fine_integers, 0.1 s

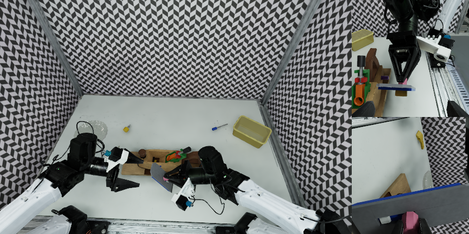R 157 -22 161, 8 91 -42, 26 38 89, 16. L 142 79 229, -1 -97 -24, -100 1 2, 77. Camera -110 -51 817, 65 2 -76, 4 -100 1
15679,-2213,16054,-4078,-25477,-16536,1613,14248,7931,22947,13907,-13788,10643,7737

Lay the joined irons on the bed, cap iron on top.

15334,-1377,18906,-2673,-24691,-17836,0,14989,7646,23546,13790,-13890,11325,7810
